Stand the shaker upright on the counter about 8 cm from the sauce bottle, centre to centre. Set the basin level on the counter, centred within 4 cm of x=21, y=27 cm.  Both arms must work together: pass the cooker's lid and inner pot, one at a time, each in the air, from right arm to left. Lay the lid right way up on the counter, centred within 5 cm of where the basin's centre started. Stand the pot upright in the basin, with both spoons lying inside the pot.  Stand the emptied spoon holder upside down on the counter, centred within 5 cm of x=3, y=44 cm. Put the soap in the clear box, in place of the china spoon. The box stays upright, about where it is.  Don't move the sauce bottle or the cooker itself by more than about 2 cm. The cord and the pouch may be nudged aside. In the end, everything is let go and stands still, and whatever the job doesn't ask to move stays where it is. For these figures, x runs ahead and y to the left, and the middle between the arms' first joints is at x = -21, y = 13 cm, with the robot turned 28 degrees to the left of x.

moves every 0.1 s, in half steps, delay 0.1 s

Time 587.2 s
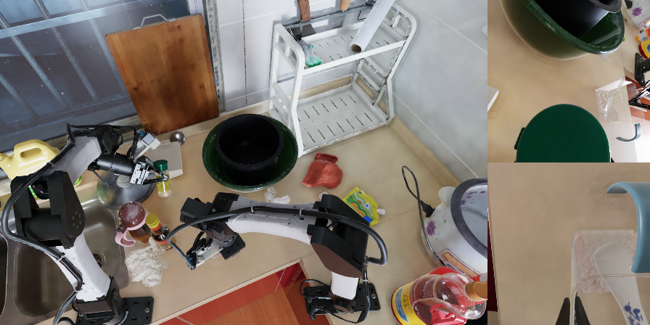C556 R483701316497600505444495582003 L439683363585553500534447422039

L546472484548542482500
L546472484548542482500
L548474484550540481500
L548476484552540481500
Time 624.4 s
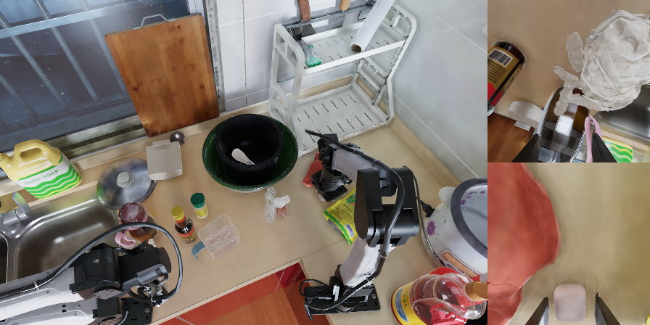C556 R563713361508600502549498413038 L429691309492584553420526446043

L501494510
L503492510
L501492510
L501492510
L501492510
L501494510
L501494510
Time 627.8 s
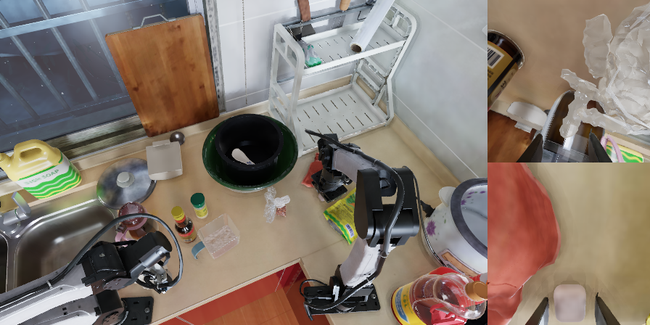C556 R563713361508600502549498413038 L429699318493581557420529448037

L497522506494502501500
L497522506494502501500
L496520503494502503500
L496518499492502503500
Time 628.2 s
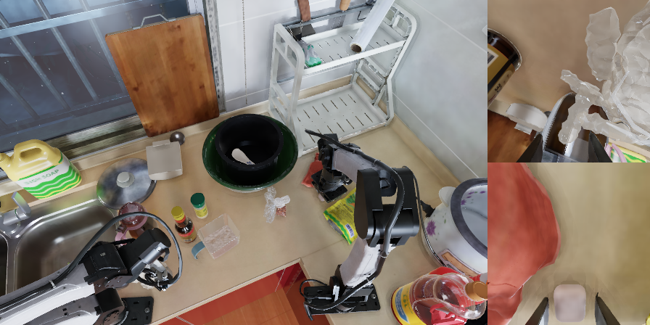C556 R563713361508600502549498413038 L429701320493581558420530449037

L497512496494502501500
L500508498
L500508498
L500508498
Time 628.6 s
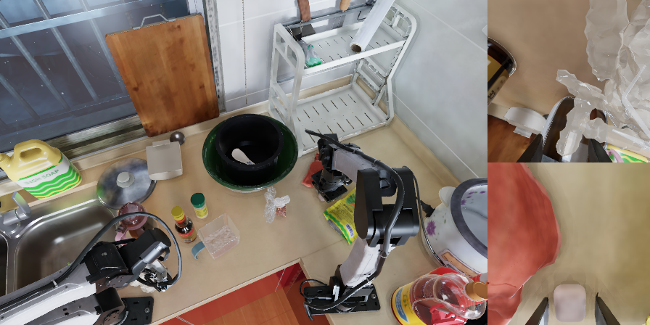C556 R563713361508600502549498413038 L429701320493582557419528449037

L500508498
L500508498
L500506498
L500506498
L500506498
L500506498
L500506498
L500506498
L500506498
L500504498
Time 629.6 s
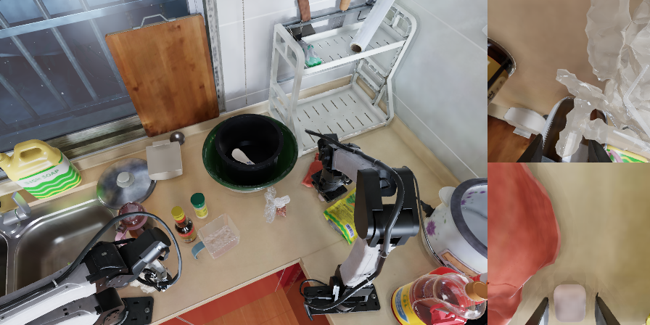C556 R563713361508600502549498413038 L428702320493582557419528449037

hold
hold
hold
R500500500500500502495 L500502500498498500495
R500500500500500502495 L500502500498498500495
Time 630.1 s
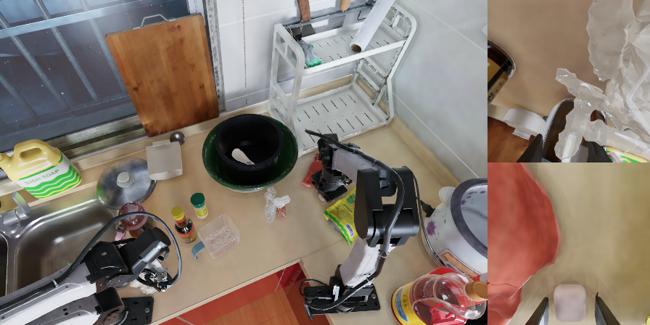C556 R563713361508600502549498413037 L428702320493582556419528449035

R500500500500500500492 L500500500498500500492
R498500500500500500492 L500498500500500500492
R498500500500500500492 L500498502500500500492
R498500500500500500492 L500498502500500500492
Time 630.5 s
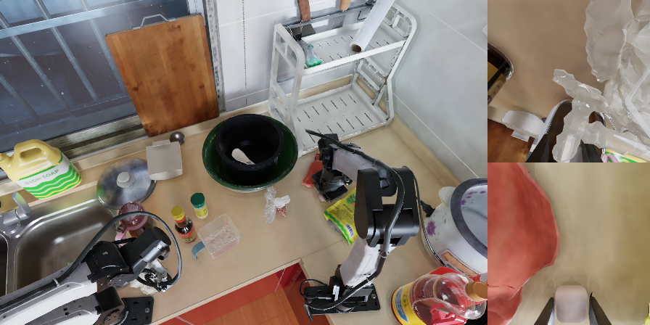C556 R563713361508600502549498413026 L428703320493583555419527448024

R498500500500500500492 L500498502500500500492
R498500500500500502495 L502498502502500500492
R498500500500498502495 L502496502502500500492
R498500500500498500506 L502498500502500500492
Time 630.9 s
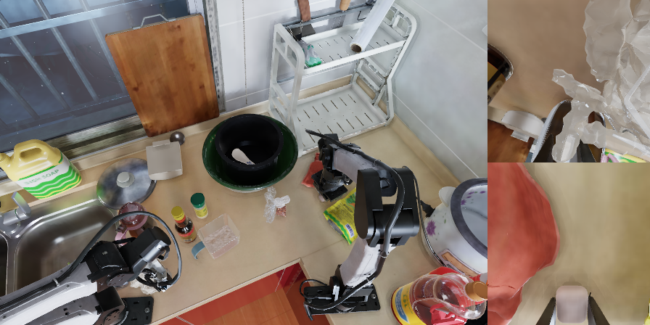C556 R563713361508600502549498413026 L428703320493583555419527448017

L502498500502500500493
L502498500500500500495
L500498502500498500495
L502496502502500500506
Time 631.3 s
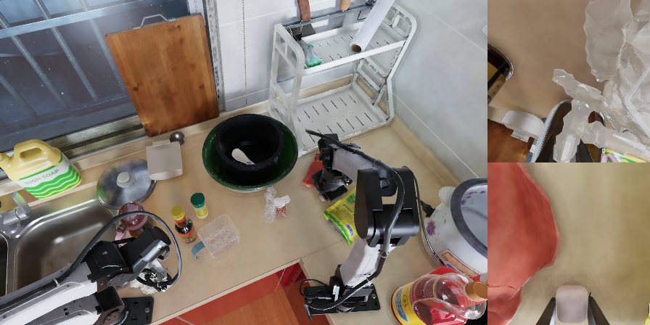C556 R563713361508600502549498413026 L428703320493583555419527448016

L502498500
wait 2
L507492505
L511486511
L518484518
L525482525
L532482528
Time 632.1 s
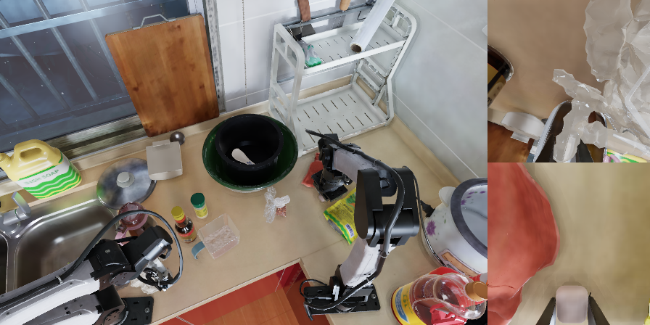C556 R563713361508600502549498413026 L430703321492584554419526448016

L534482530
R500484500 L532486528
R498470500 L530490528
R490446497502488502500 L521496521
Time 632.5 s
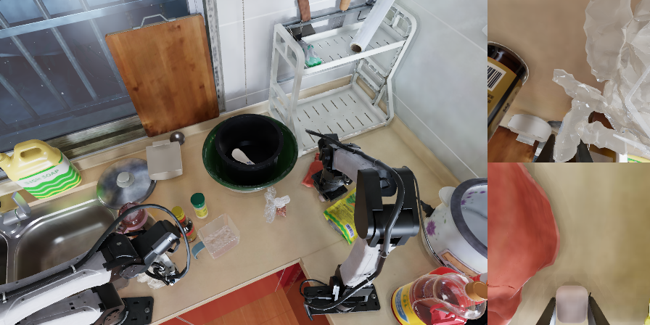C556 R563713361508600501549497413026 L433703324492584554418525448016

R480422503506476501500 L514500514
R469420506512462502500 L507498509500498498516
R459428509517452504500 L505496507500498498516
R456444500513446504500 L505494507502498498510
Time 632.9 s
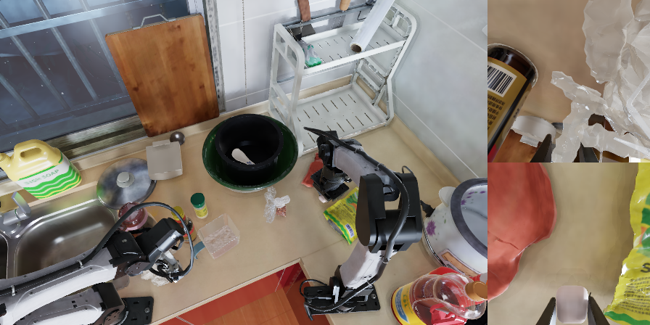C556 R560706358508600500561496421026 L435704325492583554418525449030

R455452492508444503500 L507492507
R454454486506444503500 L507478495
R454456484507444505500 L508462483
R453458482505444505500 L509444473
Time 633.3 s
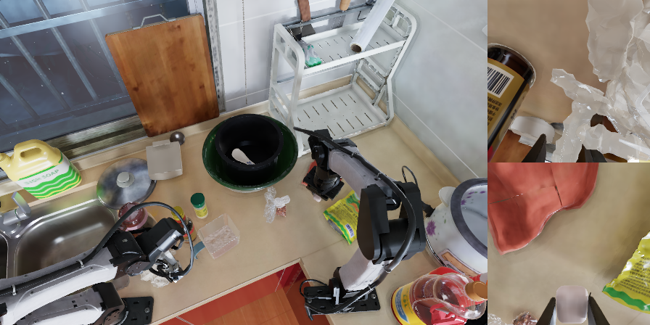C556 R554701356507600504581497441026 L433704323489585552417521448031

R453460480505444505500 L517426474509496491500
R451464478503444506500 L513418464511492489500
R451462478505444505500 L508418457512490486500
R464468485505458507500 L511436474514488484500
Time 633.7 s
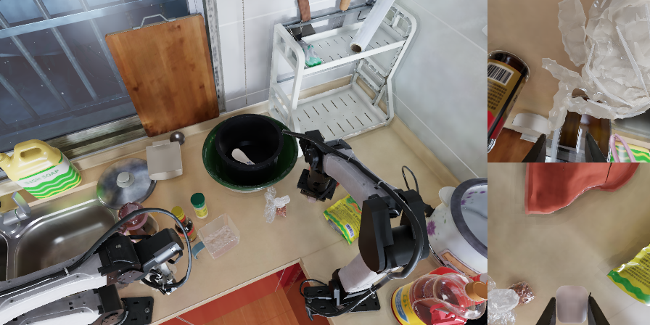C556 R547697352506600505594496466026 L433695314488585551415518450031

R464468487505458507500 L509440489515474476500
R459468481503456506500 L501442490513464474500
R451466478503448506500 L500444500514456470500
R449460480505446507500 L502452512515450464500
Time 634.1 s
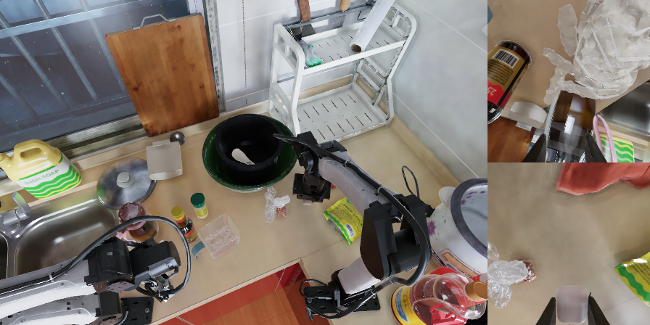C556 R543695349505600505599495488026 L432689311488585552424526441031

R447458483505444509500 L501458520514448466500
R446456485507444509500 L497460521512448468500
R444456487507444509500 L497458521512448468500
R444454485507444509500 L497460521510448468500
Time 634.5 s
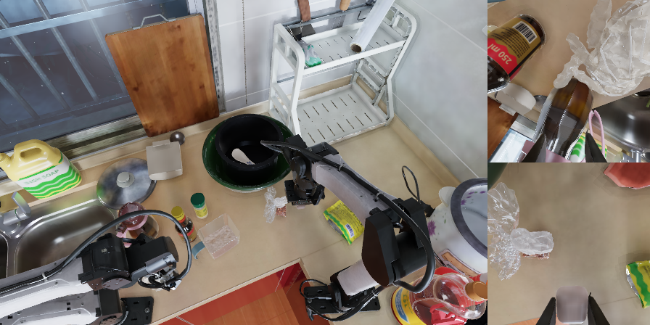C556 R537693346504600505599495512026 L432686312488584553441537428031

R444456485505444509500 L498460518508448469500
R443456483505444509500 L498460518506448469500
R443456483505444509500 L502458514504450469508
R443458481505444509500 L504458514504450467508
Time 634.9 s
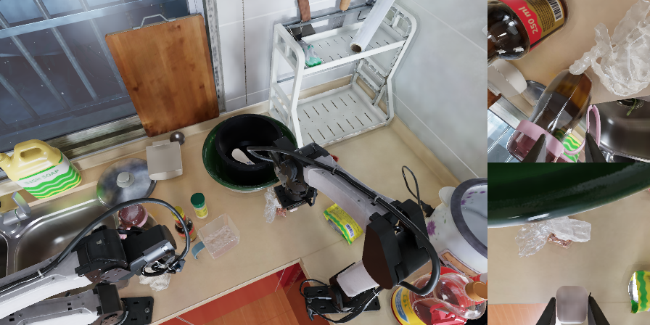C556 R530690343503600505592495540026 L430682315485584551466545417033

R441460482503444510500 L506458511502450467518
R441460482503444510500 L508458511502450466514
R441462482501444510500 L509458511500450466520
R441468480501444508500 L509456511500450466514
